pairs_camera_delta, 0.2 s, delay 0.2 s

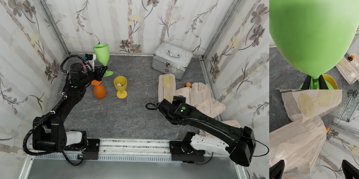R 259 87 872, 39 -27 88, 3 -95 -31, 93. L -172 -126 878, 63 -51 58, 76 27 -59, 14. Camera 951, 1 -53 -85

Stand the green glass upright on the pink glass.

R: position x=-22 y=-12 z=+46 rotation rx=+9.1 ry=-2.0 rz=+4.8 grip=+1 | L: position x=-42 y=+4 z=-9 rotation rx=+16.9 ry=-5.4 rz=-1.0 grip=-14
